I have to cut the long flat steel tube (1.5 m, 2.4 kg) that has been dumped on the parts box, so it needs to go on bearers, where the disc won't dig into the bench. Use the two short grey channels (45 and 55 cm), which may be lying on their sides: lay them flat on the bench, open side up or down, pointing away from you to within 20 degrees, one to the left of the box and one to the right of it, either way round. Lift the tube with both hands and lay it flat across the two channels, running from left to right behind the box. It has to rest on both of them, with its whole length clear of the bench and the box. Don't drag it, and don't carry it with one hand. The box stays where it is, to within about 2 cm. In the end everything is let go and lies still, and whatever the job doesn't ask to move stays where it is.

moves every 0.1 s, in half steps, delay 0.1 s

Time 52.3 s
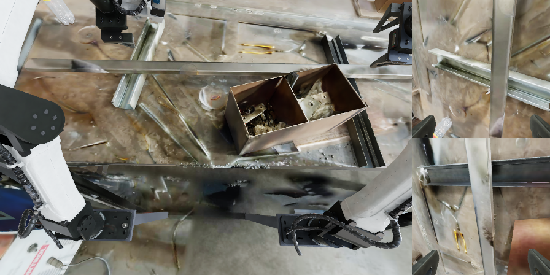C568 R614591354499593537491537407093 L448581361505590544498544410094

R495488507508482491500 L473558450467492512500
R495490507508482491500 L475558450467492512500
R493490507507482493500 L475558450467492512500
R493490507507482493500 L475556450467492512500
R495490507508482491500 L475558450467492512500
R495490507506482491500 L475556450467492512500
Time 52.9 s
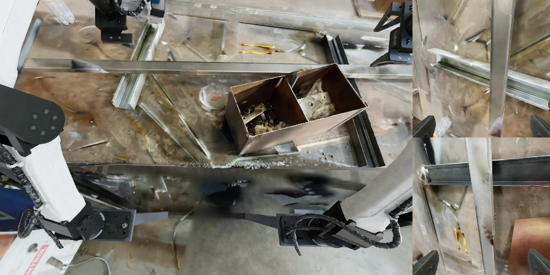C568 R614591354498593537491537408093 L448581361505590543498544410094

R495490507506482491500 L475556452469492512500
R495490507506482491500 L475556452469492512500
R495490507508482491500 L477556453467492512500
R495490507508482491500 L477556453469494512500
R495490507507484493500 L477556453469494512500
R495492507505486493500 L477556453469492512500
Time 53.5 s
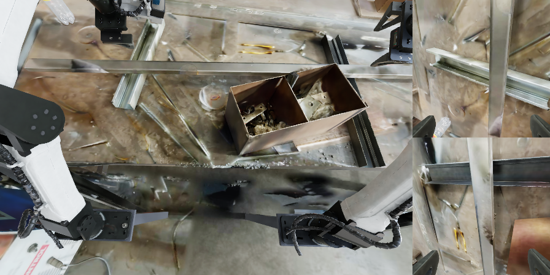C568 R614590354499593538493537408093 L448581361504590543498543410094

R495494507505486493500 L477556453469492510500
R495496507505486493500 L477556453469492510500
R495496507505486493500 L477556453469494510500
R495496507505486493500 L476550455471494511500
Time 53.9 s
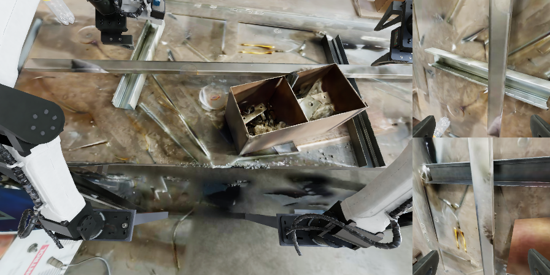C568 R614590354498593538493538408093 L448582360504591542498542409094

R495496507505486493500 L476550455471492511500
R495496507505486495500 L476548456471492511500
R498494510505488495500 L476548456471492511500
R500496510505492495500 L476548455471492511500
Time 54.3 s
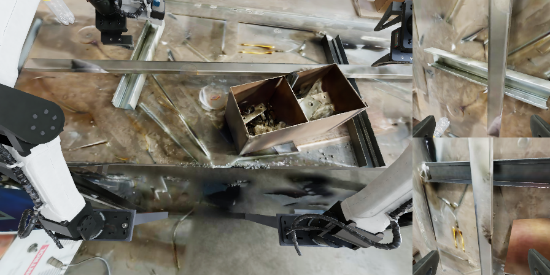C568 R613590353498593538496538407093 L448582360504591542498542409094

R500496510505494497500 L476548455471492513500
R500498510505494497500 L476548456471492513500
R500498510505494497500 L476548455471494511500
R500496510505494497500 L478548455471494511500
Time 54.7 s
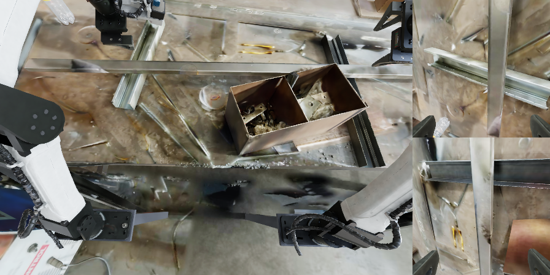C568 R613590354498593538497538407093 L448582360504591542498542409094

R500496510505496497500 L478548455471494511500
R500496510505496497500 L476548455471492511500
R500500500500500500500 L500500500500500500500
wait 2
L496516487491498502500
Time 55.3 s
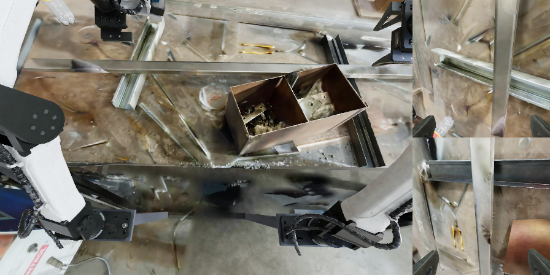C568 R613590354498593538497538407093 L449579363505588547498547412094

L494526480485498503500
L494526480485498503500
L494528478485498503500
L494532478485498503500
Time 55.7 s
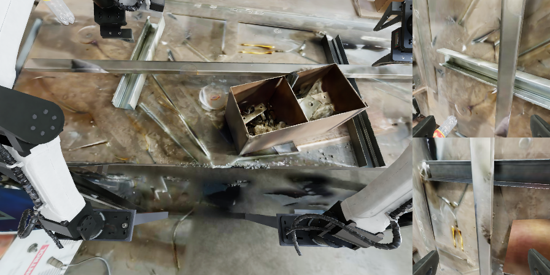C568 R613590354498593538497538407093 L449578363506587548498548413094

L494534478483498503500
L494534478483498503500
L494534478483498503500
L494534478483498503500
L494534478483498503500
L494534478483498503500
L494532478483498503500
L494528480487498504500
L496520487491498502500
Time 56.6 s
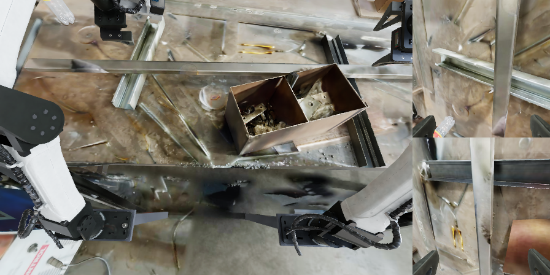C568 R613590354498593538497538407093 L448580362505589545498545411094

L498514491494498501500
L499500496
L499498496
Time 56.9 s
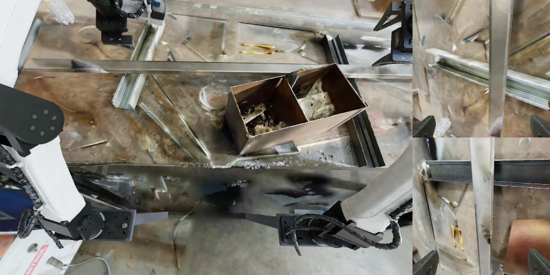C568 R613590354498593538497538407093 L448582361504590543497543410094

done
